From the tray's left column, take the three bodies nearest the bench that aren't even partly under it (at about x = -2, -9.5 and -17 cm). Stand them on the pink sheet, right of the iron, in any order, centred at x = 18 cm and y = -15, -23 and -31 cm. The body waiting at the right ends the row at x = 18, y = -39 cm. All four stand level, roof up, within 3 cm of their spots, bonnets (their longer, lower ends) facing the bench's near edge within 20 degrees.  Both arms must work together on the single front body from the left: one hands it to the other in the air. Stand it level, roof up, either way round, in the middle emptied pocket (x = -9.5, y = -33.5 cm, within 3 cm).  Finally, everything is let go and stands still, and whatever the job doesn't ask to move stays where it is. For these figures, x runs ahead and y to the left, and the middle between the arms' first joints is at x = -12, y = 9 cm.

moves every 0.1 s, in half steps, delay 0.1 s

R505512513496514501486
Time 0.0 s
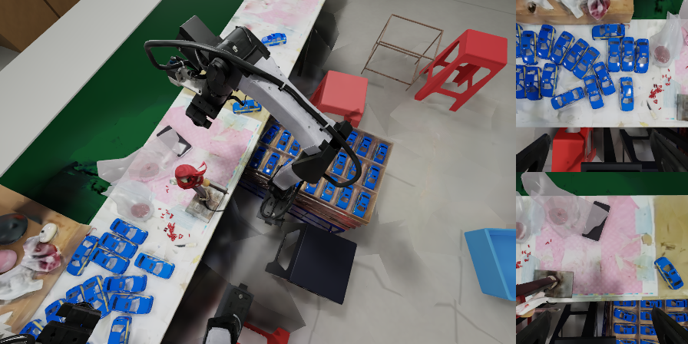C569 R463623345456588520538499592092 L410624217455588517538501593092

R508526527492530501486
R515532537488542503493
R517530538489548504500
R519530542489552504500
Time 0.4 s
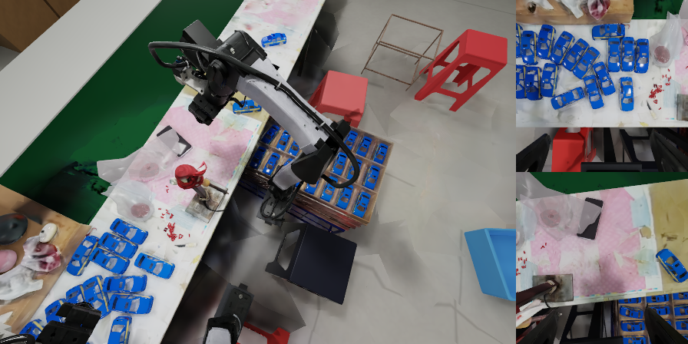C569 R464629350459589521553504585078 L410624217455588517538501593092

R519530542489554504500
R520530544489556504500
R520532544489556504500
R520534546488556503500
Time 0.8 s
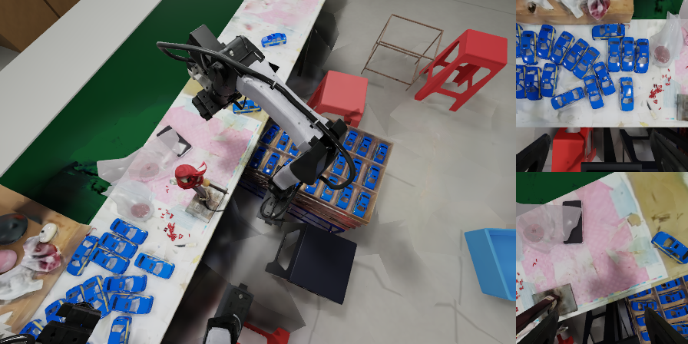C569 R467634356464590525573510568078 L410624217455588517538501593092

R520538546488556503500
R518538546488556503500
R518538546488556503500
R518538546488556503500
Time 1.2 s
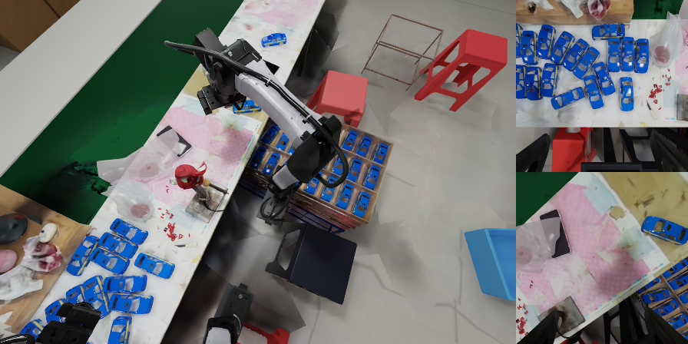C569 R469641362470591527588516545078 L410624217455588517538501593092

R520538546487556501500
R520538546487556501500
R518538546488556503500
R520540546488556503500
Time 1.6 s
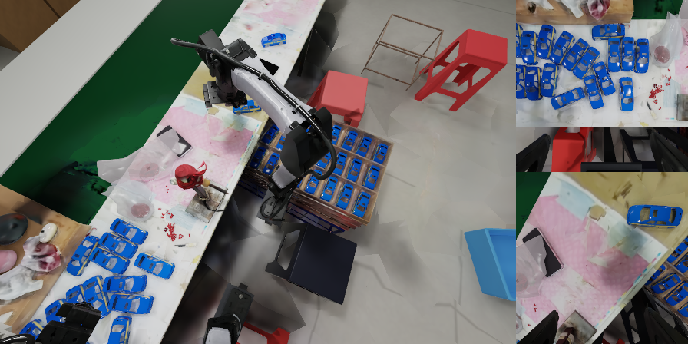C569 R472647369477593527597519518078 L410624217455588517538501593092

R520540546488556503500
R520538546489556500500
R520538546489556500500
R520538546490556502500
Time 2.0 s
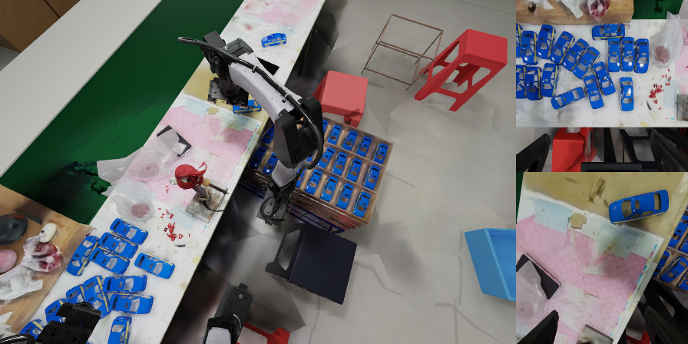C569 R475655375484596524598519490078 L410624217455588517538501593092

R519534548493556503500
R517532549492556501500
R517532549492556501500
R515526554493556503500
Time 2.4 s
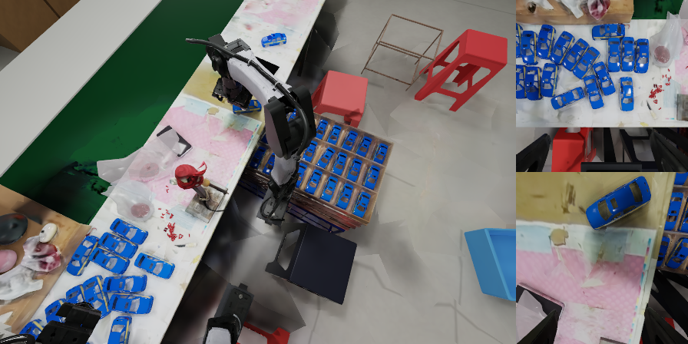C569 R478663380491598519591516463078 L410624217455588517538501593092

R513516559497556503500
R511512560500556504500
R512516558497556503500
R513518559497556503500
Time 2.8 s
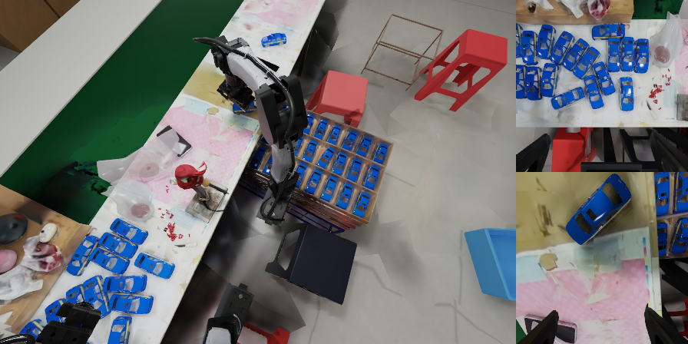C569 R480669386495599514578513438078 L410624217455588517538501593092

R513520559496556501500
R513522555494554502500
R512522553494554502500
R512522553493554503500
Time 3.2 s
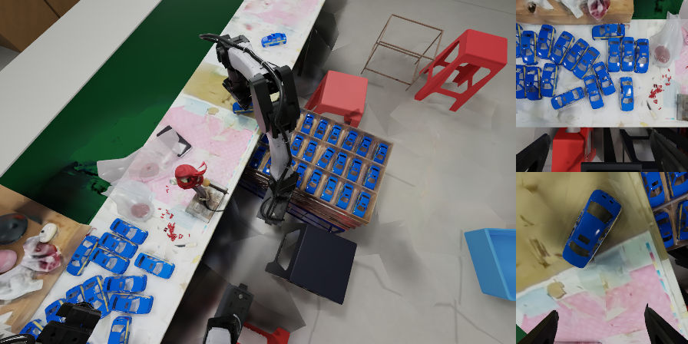C569 R482676394498599510558510419078 L410624217455588517538501593092

R512522551493554503500
R505510539497540503500
R502508533497536503500
R500506532498534505500
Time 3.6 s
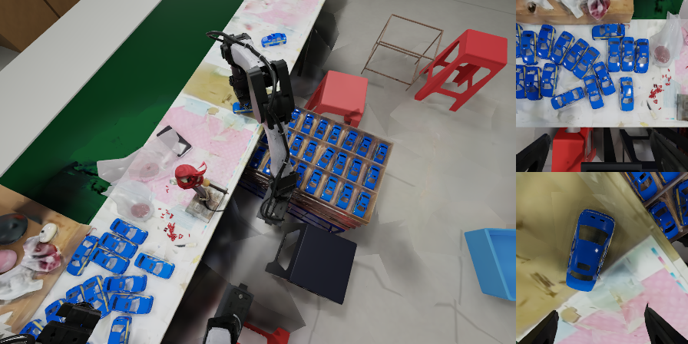C569 R484680399500600505539505408078 L410624217455588517538501593092

R503510535498534505500
R503508525497526503500
R500504522497522503500
R498500522499518503500
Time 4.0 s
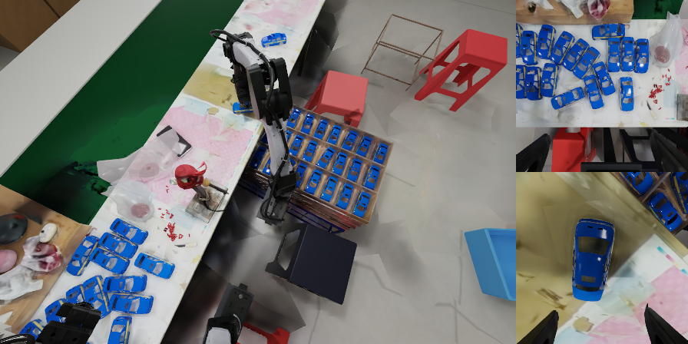C569 R485683402499600502526502403078 L410624217455588517538501593092

R499502524499518503500
R501504523499518503500
R501504523499518503500
R503502523499518503500
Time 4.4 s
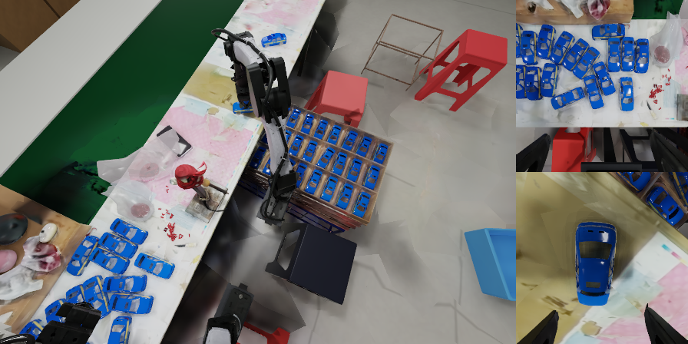C569 R485685404499600501518501402078 L410624217455588517538501593092

R500498517499514503500
R499496513501510502500
R496494512
R496494512
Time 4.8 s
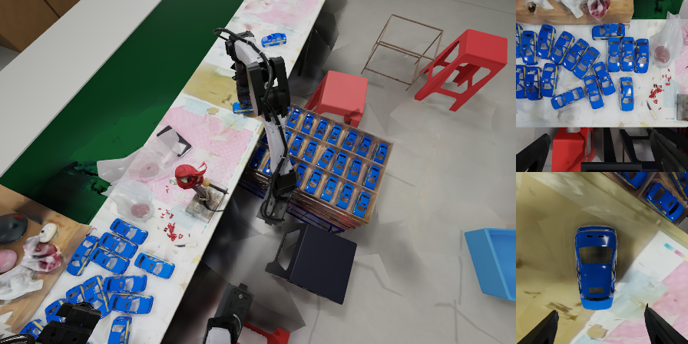C569 R486685405499600500513500401078 L410624217455588517538501593092

R496492512
R496494512
R497494508
R500498504
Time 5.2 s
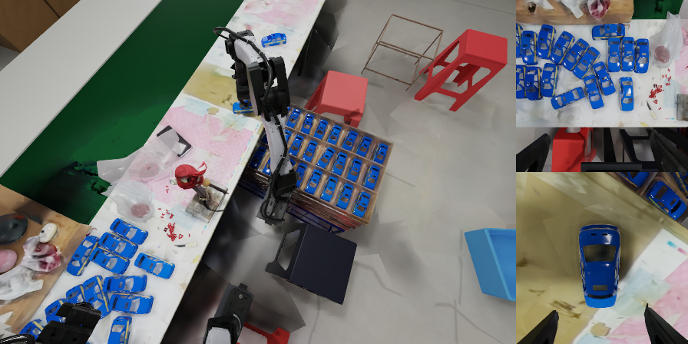C569 R485685406498600501512501401078 L410624217455588517538501593092

hold
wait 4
R500522500
R503542501
R502544495
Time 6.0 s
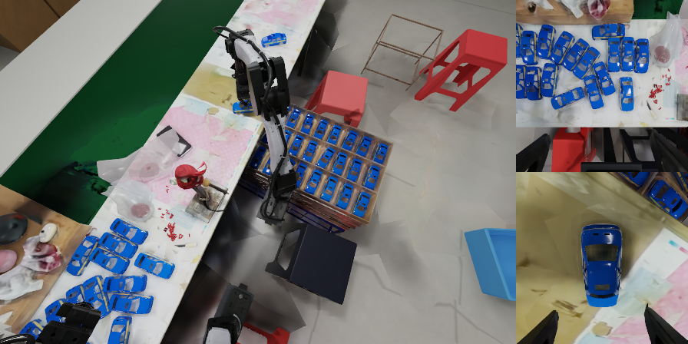C569 R485685408497600503511503401078 L410624217455588517538501593092

R507554484493498498500
R507552486493498498500
R506552487495498498500
R507548486495498498500
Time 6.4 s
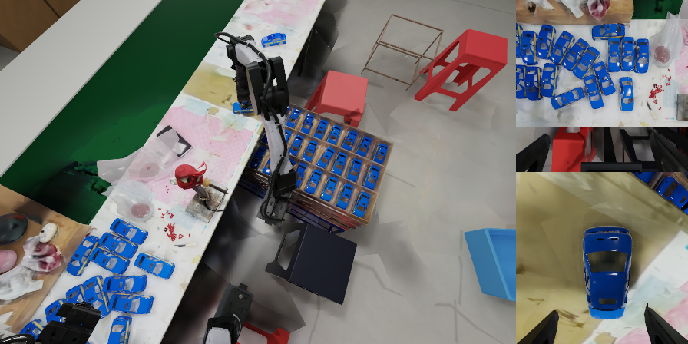C569 R485691408497600502511502401078 L410624217455588517538501593092

R507538484495498498500
R505534485495498498500
R506532487
R505536485495498498500
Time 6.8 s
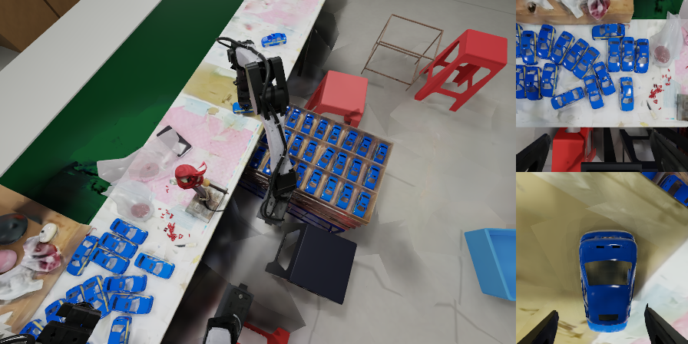C569 R485695408497600502511502401078 L410624217455588517538501593092

R507536484495498498500
R507536484495498498500
R505530485495498498500
R505524485495496498500
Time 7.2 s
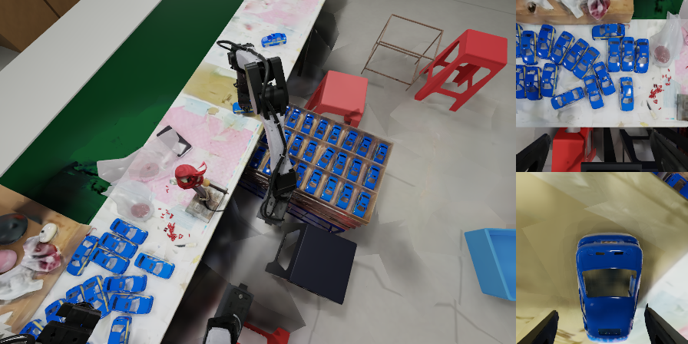C569 R485697408498600501511502401078 L410624217455588517538501593092

R505520485
R506518487
R506518487
R506518487
R504514488
